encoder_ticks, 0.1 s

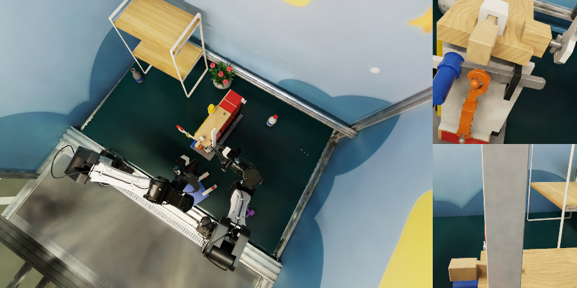R joints 7 93 37 66 -76 10, 314 -101 228, 12 99 1, 99 -12 0, 16. L joints -79 105 71 -23 -69 -72, 225 -57 168, 95 -3 -30, 6 -96 28, 14. Camera 183 -180 1007, 18 11 -98, 53 -84 1
2133,3110,2475,2800,1187,2159,16,1152,3241,2852,1791,1262,1232,14

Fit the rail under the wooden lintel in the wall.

2136,3111,2476,2800,1189,2159,0,1152,3241,2852,1791,1262,1232,14
